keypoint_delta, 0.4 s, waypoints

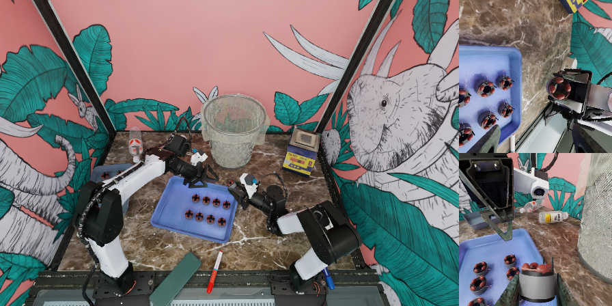R 43 755 442, -82 11 56, 57 6 82, 34. L -48 729 447, 78 62 -5, 62 -78 -8, 70. Camera 900, 3 77 63, 100 -4 0

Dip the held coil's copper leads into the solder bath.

R452489511495519472468507459 L500500500497503501503496500
